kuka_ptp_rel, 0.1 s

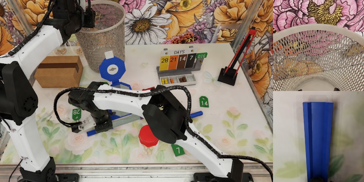R joints 65 142 123 -69 2 -46, 217 132 25, 5 1 -100, 94 34 5, 28. L joints -12 112 104 -13 0 0, 582 183 319, 92 -19 -34, -21 -98 0, 35. Camera -123 -23 721, 60 3 -80, 0 -100 -3

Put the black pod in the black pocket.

R: GRIP(21.5)
L: GRIP(35.0)
